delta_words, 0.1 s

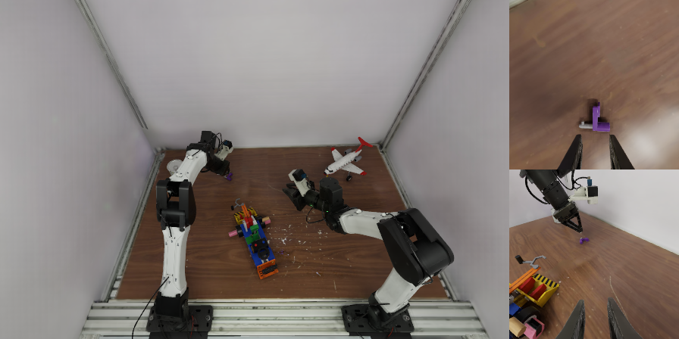R 95 741 514, -71 31 63, 67 0 75, 25. L -164 818 674, 29 89 35, 85 -7 -52, 26. Camera 879, -3 77 64, 100 4 0

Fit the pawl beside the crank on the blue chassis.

R down 1 tipaway 0 close 1 L right 4 down 6 away 4 tipaway 0 close 1
